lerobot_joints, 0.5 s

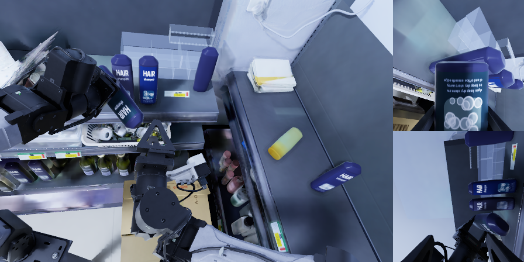R joints 75 95 54 49 61 87, 248 63 292, 97 24 5, 3 9 -100, 66. L joints -19 70 57 -21 -12 -72, 372 228 239, 83 -4 -55, 47 -48 74, 57. Camera -1 2 698, 58 -4 -82, 21 -96 20
{"right_j1.pos": 75.1, "right_j2.pos": 95.0, "right_j3.pos": 54.5, "right_j4.pos": 49.5, "right_j5.pos": 60.8, "right_j6.pos": 86.8, "right_grip.pos": 72, "left_j1.pos": -18.8, "left_j2.pos": 69.6, "left_j3.pos": 56.7, "left_j4.pos": -21.1, "left_j5.pos": -12.4, "left_j6.pos": -72.2, "left_grip.pos": 62}

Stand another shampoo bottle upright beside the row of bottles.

{"right_j1.pos": 75.1, "right_j2.pos": 95.1, "right_j3.pos": 54.5, "right_j4.pos": 49.5, "right_j5.pos": 60.8, "right_j6.pos": 86.8, "right_grip.pos": 71, "left_j1.pos": -35.6, "left_j2.pos": 65.7, "left_j3.pos": 41.8, "left_j4.pos": 15.1, "left_j5.pos": -36.2, "left_j6.pos": -83.3, "left_grip.pos": 17}
